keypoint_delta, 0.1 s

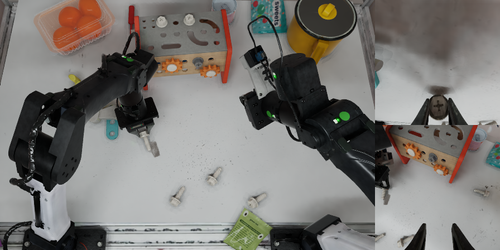R 142 648 291, -34 77 54, 86 2 51, 32. L -116 852 279, 10 95 -28, 94 1 35, 23. Camera 876, 1 94 33, 100 -1 0

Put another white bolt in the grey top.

R500500500504500502496500498 L499485500479501492521501508
